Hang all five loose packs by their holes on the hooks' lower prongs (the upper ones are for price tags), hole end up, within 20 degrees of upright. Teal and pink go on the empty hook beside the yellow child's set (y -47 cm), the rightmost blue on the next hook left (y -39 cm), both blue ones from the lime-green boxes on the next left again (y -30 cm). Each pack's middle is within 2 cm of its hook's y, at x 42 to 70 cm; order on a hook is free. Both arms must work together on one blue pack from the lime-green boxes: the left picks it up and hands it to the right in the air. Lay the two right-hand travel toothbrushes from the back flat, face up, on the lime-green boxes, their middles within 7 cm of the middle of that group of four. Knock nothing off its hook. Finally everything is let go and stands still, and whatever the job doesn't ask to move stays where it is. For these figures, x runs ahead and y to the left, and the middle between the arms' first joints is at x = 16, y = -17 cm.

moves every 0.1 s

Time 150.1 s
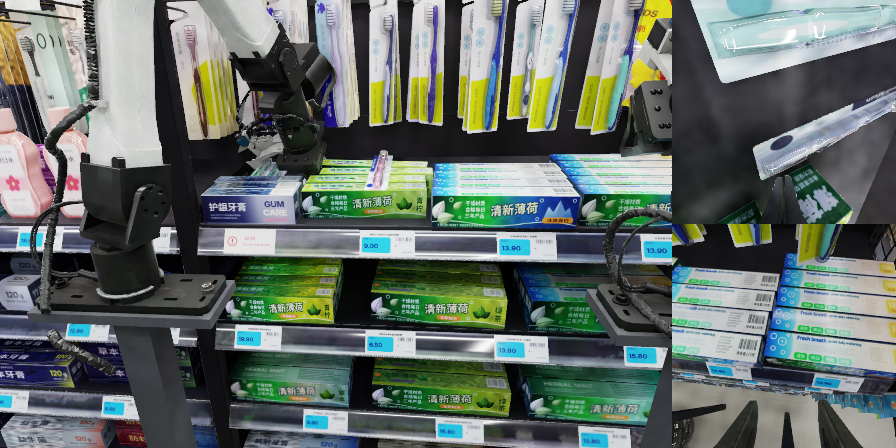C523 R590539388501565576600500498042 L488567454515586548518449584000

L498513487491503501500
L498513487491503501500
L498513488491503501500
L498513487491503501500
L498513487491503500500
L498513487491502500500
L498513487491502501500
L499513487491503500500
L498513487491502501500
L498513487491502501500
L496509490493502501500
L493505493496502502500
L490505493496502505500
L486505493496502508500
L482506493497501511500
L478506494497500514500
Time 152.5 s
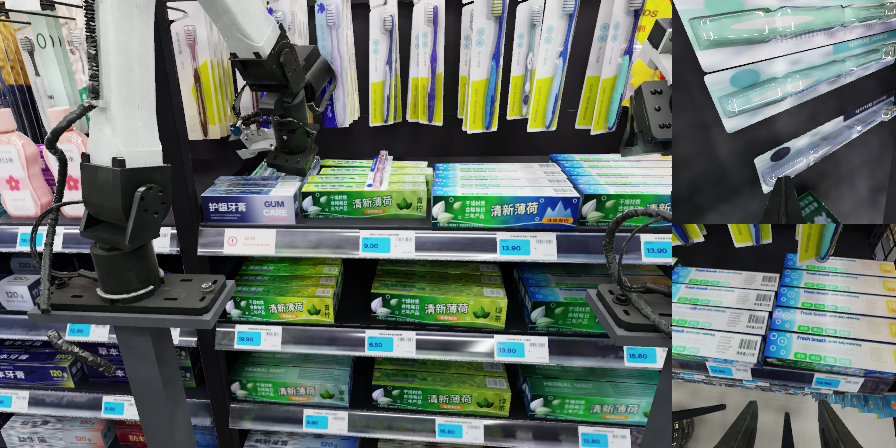C523 R590539388501565576600500498042 L481567456499585553528449581000

L487506491493500508500
L488506490493500507500
L489506490493500506500
L489506490493500506500
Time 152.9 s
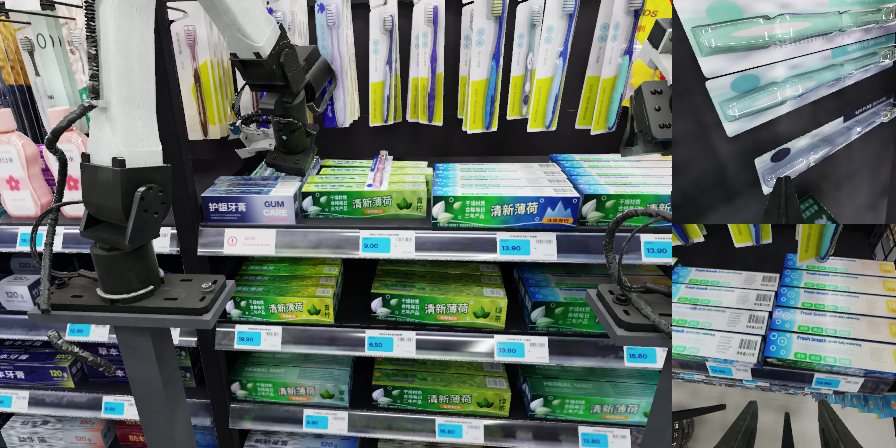C523 R590539388501565576600500498042 L480567457498584554528449581000

L490506490493500506500
L490506490492500506500
L490506490492500506500
L490506490493500506500
L490506490493500505500
L490506490493500505500
L490506490493500505500
L491506490493501505500
L489507489492501506500
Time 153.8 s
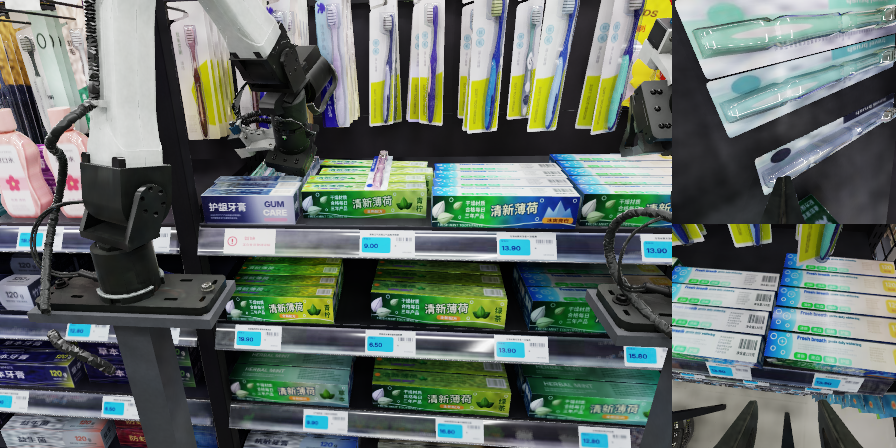C523 R590539388501565576600500498042 L480567457498585553529449581000

L488508489492501505500
L486508488492500506500
L485509487491500506500
L482509486491500507500
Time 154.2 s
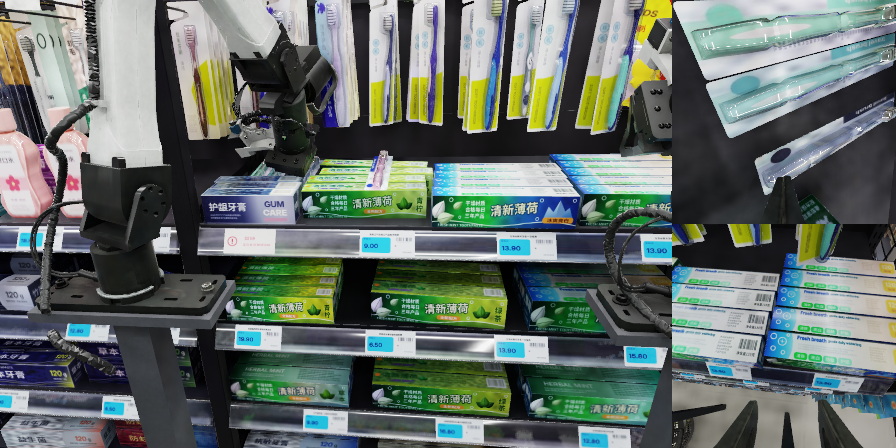C523 R590539388501565576600500498042 L480567457498585553530450581000

L480508485491500508500
L477508484491499508500
L475508484491499508500
L476509483491499508500
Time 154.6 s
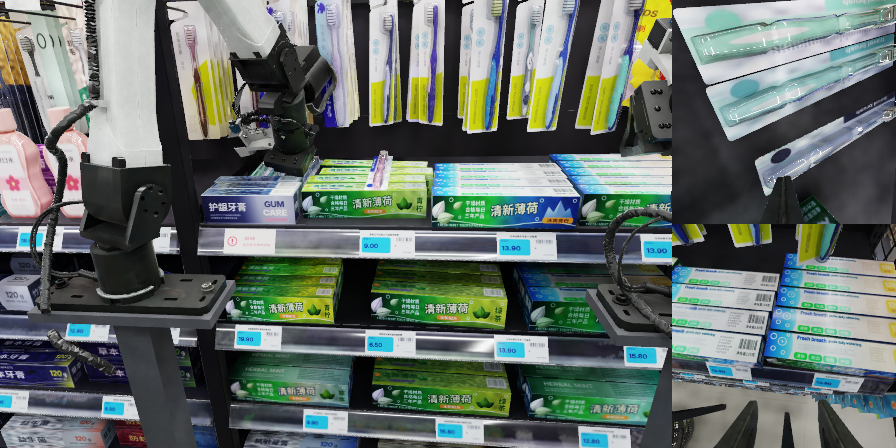C523 R590539388501565576600500498042 L480567457497585553531450581000

L476509483491498508500
L477509483491498507500
L477509483491498507500
L478509483491498507500
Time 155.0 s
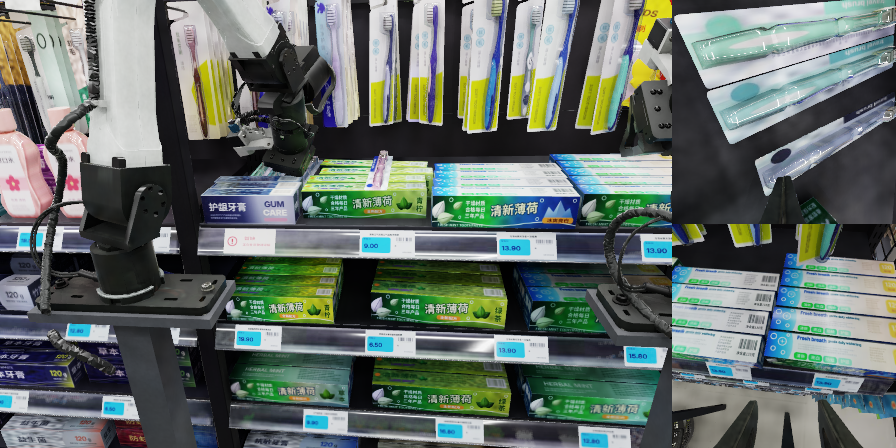C523 R590539388501565576600500498042 L479567457497585553531450581000

L478509483491498507500
L478509483491498507500
L478508483491498507500
L479508483491498507500
L479509483491498507500
L479509483491498507500
L479509483491498507500
L479509482491498506500
L480509482491498506500
L481509482491499506500
L483509482491499506500
